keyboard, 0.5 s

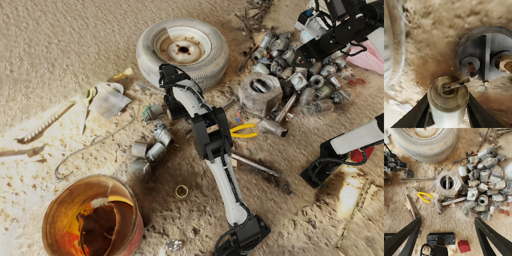R 361 564 620, -27 88 38, 80 -2 60, 94. L -68 863 614, -10 97 20, 40 23 -89, 58. Camera 895, 0 85 53, 100 0 0

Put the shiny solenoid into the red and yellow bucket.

L> d8 r63 s20 x23
